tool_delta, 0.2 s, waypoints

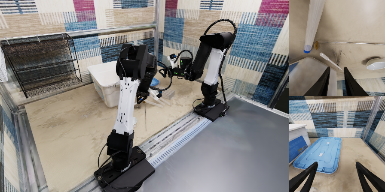R 145 436 1023, -66 16 74, 75 2 66, 94. L -35 506 735, -34 94 -1, 5 1 -100, 34. Camera 564, 0 54 84, 100 0 0

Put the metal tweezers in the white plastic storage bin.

R500500500 L500502501500500500499
